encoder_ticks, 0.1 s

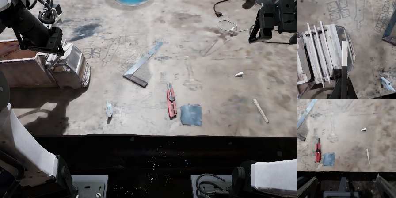R joints -13 78 98 -84 -6 -11, 276 -273 310, 46 1 -89, -1 -100 -2, 92. L joints 15 99 89 -61 12 24, 388 297 178, 37 -12 -92, -20 -98 5, 8. Camera -73 12 557, 59 0 -81, 0 -100 0
1899,2934,3164,1089,1975,1929,92,2216,3172,3057,1358,2190,2321,8

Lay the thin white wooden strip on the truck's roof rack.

1899,2934,3164,1089,1975,1929,92,2258,3148,3082,1369,2228,2375,0
